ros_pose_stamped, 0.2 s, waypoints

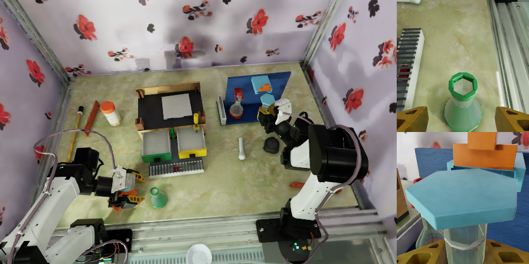R 402 -287 130, 92 39 -5, 39 -92 1, 25. L 126 156 118, 0 -87 -50, -100 0 1, 50. Camera -117 -19 841, 52 -2 -85, -7 -100 -2
right_pose: {position: {x: 0.4018, y: -0.2871, z: 0.1303}, orientation: {x: -0.711, y: -0.149, z: -0.674, w: 0.133}}
right_gripper: {position: 0.0247}
left_pose: {position: {x: 0.1258, y: 0.1556, z: 0.1184}, orientation: {x: 0.616, y: -0.609, z: 0.351, w: 0.356}}
left_gripper: {position: 0.0499}

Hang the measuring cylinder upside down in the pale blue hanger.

right_pose: {position: {x: 0.4022, y: -0.2861, z: 0.1244}, orientation: {x: -0.716, y: -0.147, z: -0.668, w: 0.141}}
right_gripper: {position: 0.0000}
left_pose: {position: {x: 0.1267, y: 0.1550, z: 0.1182}, orientation: {x: 0.613, y: -0.612, z: 0.351, w: 0.356}}
left_gripper: {position: 0.0514}
